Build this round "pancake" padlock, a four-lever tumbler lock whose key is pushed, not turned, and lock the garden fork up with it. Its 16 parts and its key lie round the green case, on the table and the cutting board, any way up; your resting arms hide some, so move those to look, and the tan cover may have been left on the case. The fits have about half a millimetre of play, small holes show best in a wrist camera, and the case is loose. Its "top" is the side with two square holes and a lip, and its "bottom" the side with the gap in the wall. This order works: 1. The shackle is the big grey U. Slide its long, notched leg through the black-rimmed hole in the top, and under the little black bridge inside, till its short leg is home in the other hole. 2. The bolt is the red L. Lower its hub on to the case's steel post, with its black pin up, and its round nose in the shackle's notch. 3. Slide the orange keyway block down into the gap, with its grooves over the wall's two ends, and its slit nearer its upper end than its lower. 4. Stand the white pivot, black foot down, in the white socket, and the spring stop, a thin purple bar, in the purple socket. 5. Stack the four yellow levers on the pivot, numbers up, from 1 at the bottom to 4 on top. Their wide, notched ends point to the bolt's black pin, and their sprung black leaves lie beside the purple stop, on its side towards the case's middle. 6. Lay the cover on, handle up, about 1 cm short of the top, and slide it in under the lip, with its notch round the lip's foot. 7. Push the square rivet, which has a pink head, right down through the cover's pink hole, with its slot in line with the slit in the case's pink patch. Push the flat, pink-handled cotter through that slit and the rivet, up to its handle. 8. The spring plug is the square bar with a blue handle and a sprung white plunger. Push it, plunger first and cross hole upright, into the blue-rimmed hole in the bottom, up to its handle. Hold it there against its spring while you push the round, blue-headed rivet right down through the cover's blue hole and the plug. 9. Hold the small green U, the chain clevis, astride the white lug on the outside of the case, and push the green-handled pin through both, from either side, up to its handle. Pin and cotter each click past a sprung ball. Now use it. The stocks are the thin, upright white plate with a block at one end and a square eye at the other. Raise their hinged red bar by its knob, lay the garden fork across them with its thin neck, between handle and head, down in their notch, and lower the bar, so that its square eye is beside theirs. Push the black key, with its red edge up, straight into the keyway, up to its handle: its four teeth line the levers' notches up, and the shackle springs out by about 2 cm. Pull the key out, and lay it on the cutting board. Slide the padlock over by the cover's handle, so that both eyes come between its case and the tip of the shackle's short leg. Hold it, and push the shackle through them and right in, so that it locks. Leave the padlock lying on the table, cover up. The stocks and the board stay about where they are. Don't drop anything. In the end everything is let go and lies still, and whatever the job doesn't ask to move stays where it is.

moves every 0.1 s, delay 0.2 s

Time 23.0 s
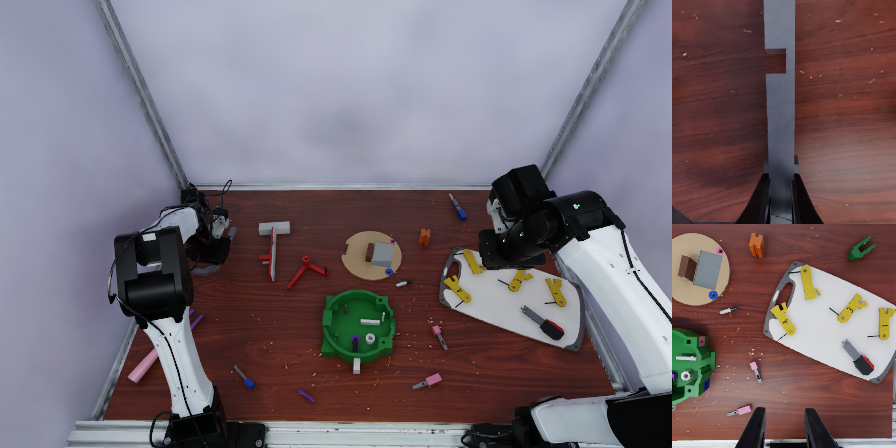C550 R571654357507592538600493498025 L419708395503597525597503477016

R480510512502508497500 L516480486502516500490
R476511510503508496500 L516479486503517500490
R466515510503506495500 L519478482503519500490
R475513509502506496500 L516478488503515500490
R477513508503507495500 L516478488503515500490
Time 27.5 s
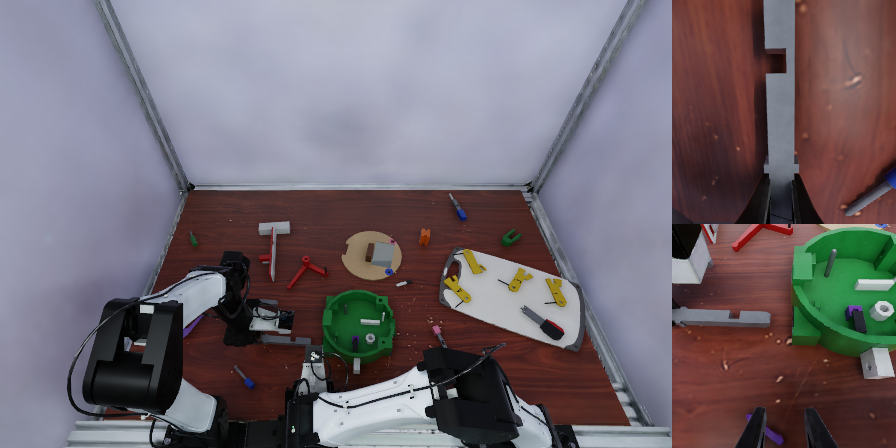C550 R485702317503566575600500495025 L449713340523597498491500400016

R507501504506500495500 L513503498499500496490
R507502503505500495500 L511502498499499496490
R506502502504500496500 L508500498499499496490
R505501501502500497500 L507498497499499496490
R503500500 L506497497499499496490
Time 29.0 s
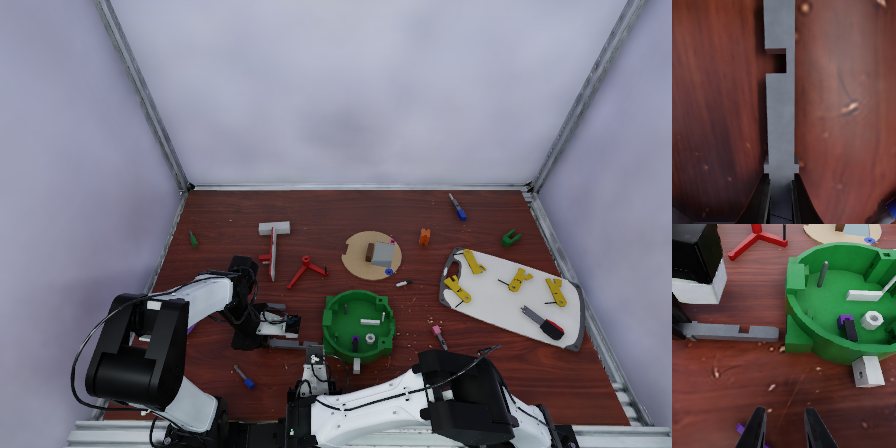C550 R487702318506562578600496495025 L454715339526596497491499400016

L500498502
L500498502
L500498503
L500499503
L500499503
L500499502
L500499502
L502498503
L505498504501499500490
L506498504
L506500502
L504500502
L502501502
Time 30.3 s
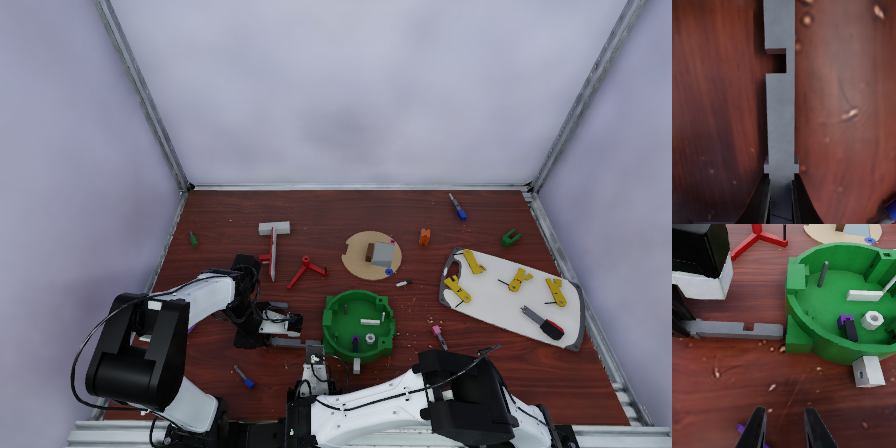C550 R487701318506562578600497495025 L455714339527596497490500400016

L500501502
L499501502
L499501502
L499501502
L499501502
hold
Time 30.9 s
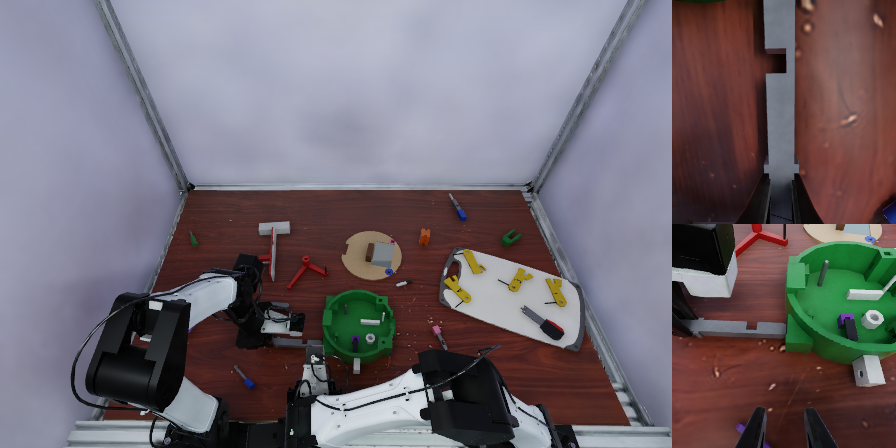C550 R487702318506562578600497495025 L456714339527596497491500400016

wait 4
L498501499
L497502500500499501490
L497502500
L497502500
L497502499
L497502499
L497502498
L497502498
L498502498
L499502498
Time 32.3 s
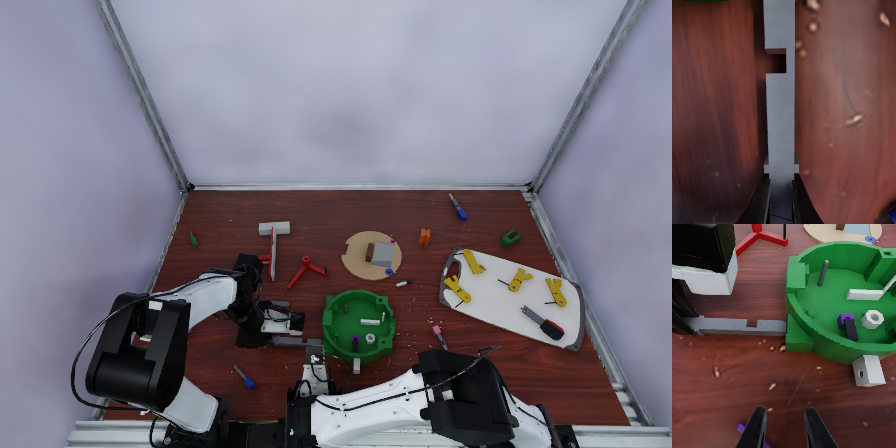C550 R487702318506562578600497495025 L456714340526596498491501400016

L499502498
L500501498
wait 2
L501500499
L502500498500501499490
L502500498
L502500499
L503499500
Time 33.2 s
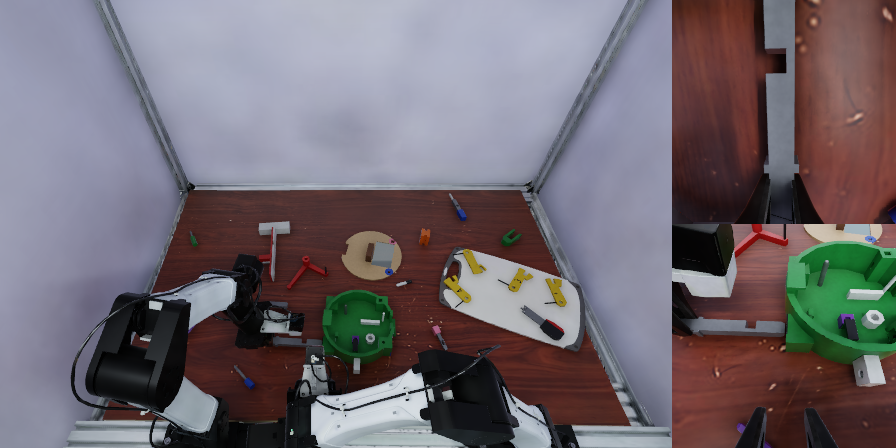C550 R487702318506562578600497495024 L455715339526597498492500400016

L503499501
L502499500
L502499500
L502499500
L502499500
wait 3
L501499500
L501498501
hold
hold
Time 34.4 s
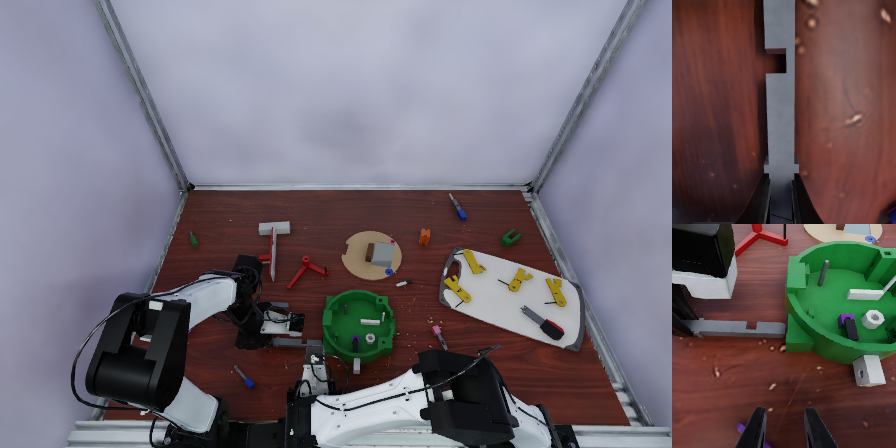C550 R487702318506562578600497495024 L456714340527596498492501400016

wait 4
L502499501
L504499500
L505499500
L505499501
L505499501
L506499501
L507500501
L507500501
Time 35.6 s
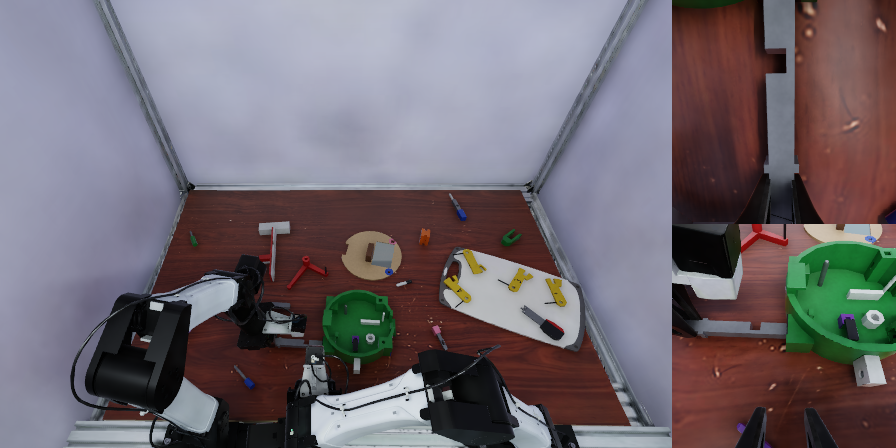C550 R487702318506562578600497495024 L457714339527596498491501400016

L505499502
L503499502
L502500502
L501500502
L501499502
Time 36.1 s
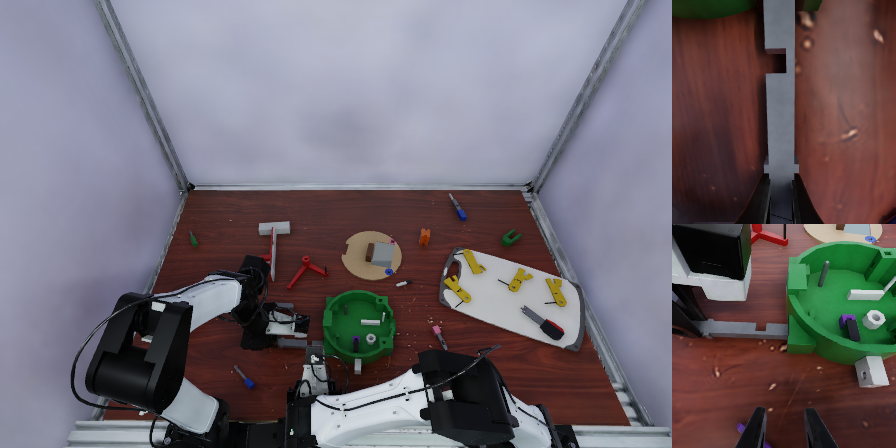C550 R487702318506562578600497495024 L459714339527596498491500400016

L501499502
L501500502
L501500502
L500500502
L500500502
L500500502
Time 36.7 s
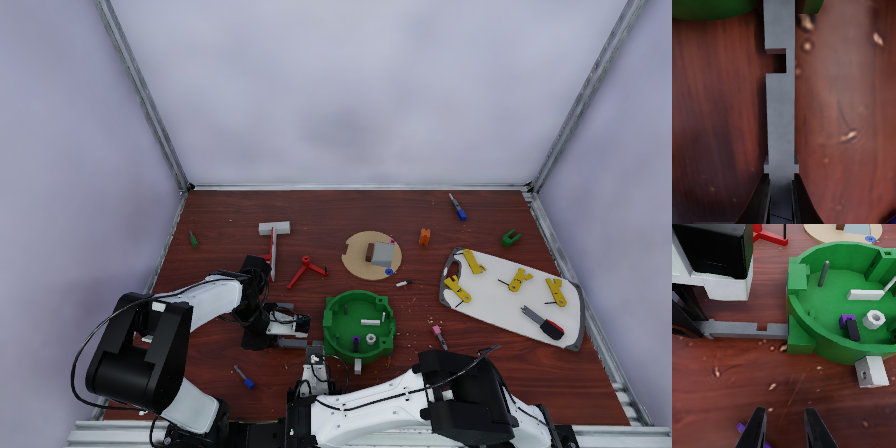C550 R487702318506562578600497495024 L459714339526596498491500400016

hold
R501500501499498497509
R502499503499497495509
R504498504497493490505
R506497505496491486500
R508496505495487482500
R509494506494485480500
R511492506493484479500
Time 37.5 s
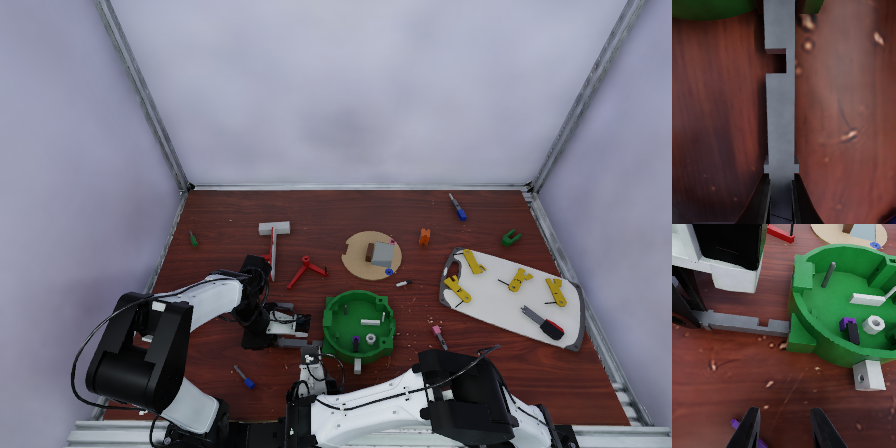C550 R487702318507563577599485503033 L459714339526596498491500400016

R512490506493483479500
R512489506492482479500
R513490505492481479500
R513491505492481479500
R514492504492480479500
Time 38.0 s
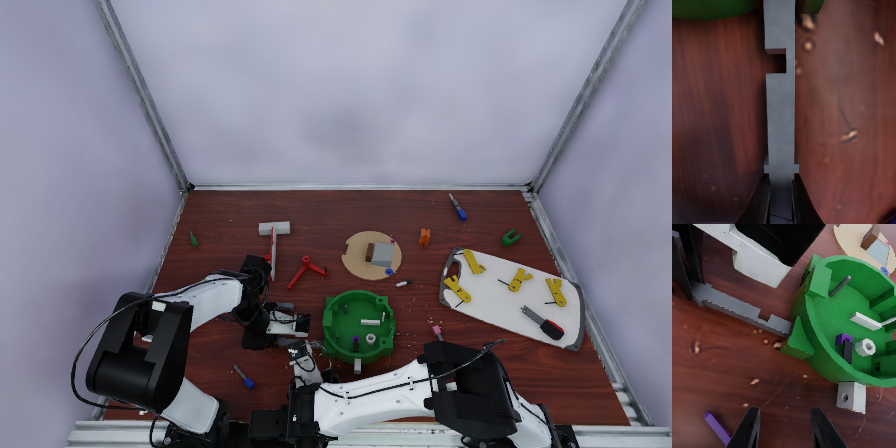C550 R488702320509568573589462524033 L459714339526596498491500400016

R513492504492480480500
R513491504492480480500
R512491504492479481500
R512491503492479481500
R513492503492478482500
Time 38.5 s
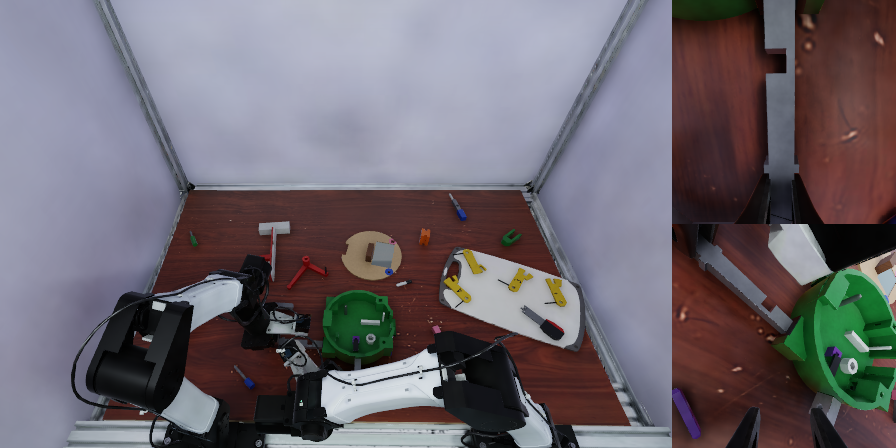C550 R491702322510572569569445547033 L459714339526596498491500400016

R512492502491478482500
R512493502491478483500
R511492502491478484500
R512493502492477484500
R511493501492477484500
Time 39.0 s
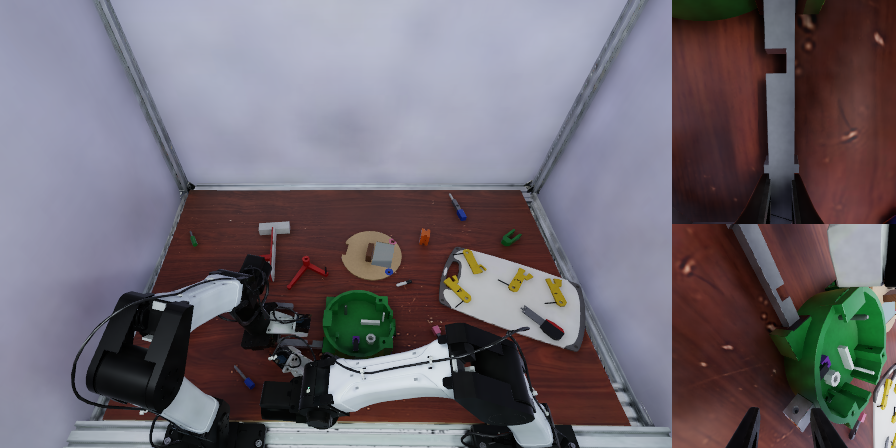C550 R494701323510576564541438567033 L459714339526596498491500400016

R510493501491477485500
R509493501491477485500
R511494501491476486500
R512494500491476486500
R512494500491475486500
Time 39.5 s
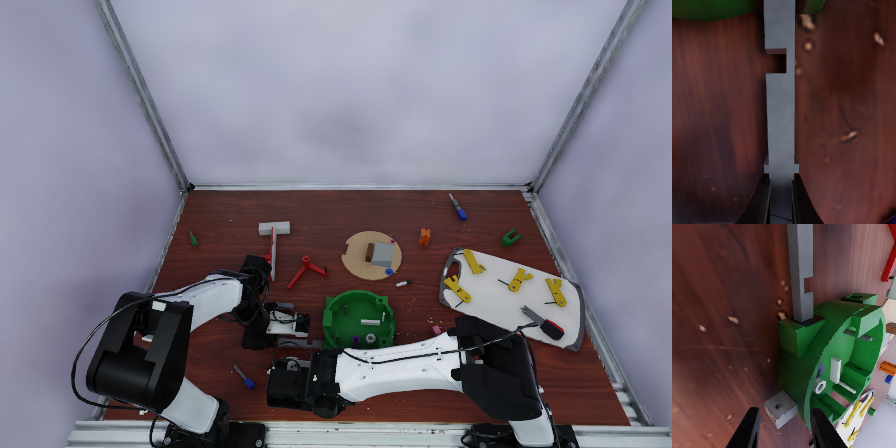C550 R496701324509580560509440579033 L459714339526596498491500400016

R509494500491475487500
R509494500491475488500
R509495499491475488500
R509495499491474489500
R509495499491474489500
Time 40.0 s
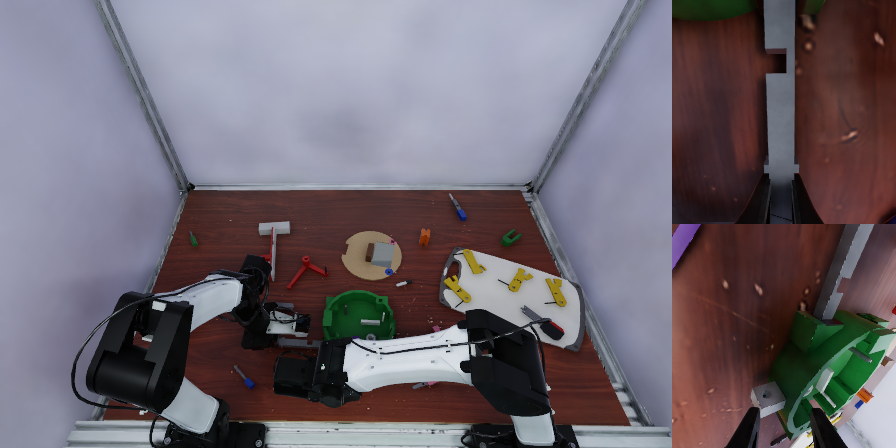C550 R499702324508584554474449582033 L459714339526596498491500400016

R509495499491474490500
R508494498491473491500
R508495498491473491500
R507495498491473491500
R507496498491473492500
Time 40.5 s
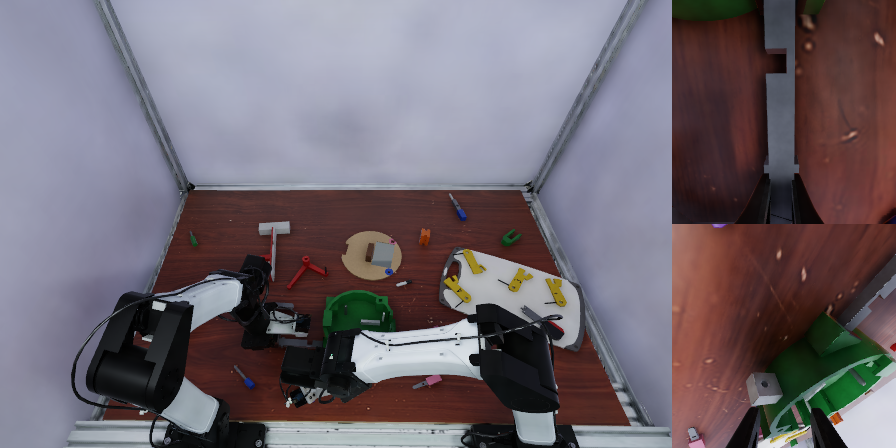C550 R501702324506587548444463574033 L459714339526596498491500400016

R508496497491472492500
R508496497491472492500
R507496497492472493500
R507497497492472493500
R508497496492472493500
